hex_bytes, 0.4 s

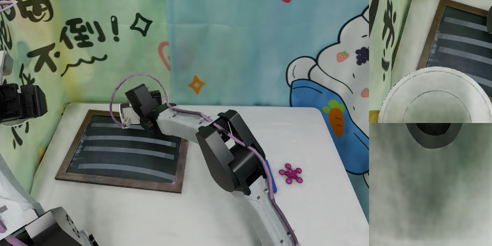R -109 639 616, -6 59 81, -15 -81 57, 75. L -344 373 359, -10 81 58, 98 -2 20, 78. Camera 726, -1 76 65, 100 1 0

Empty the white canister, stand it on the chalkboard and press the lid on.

8018078017FA813807A528008008008008008004AF
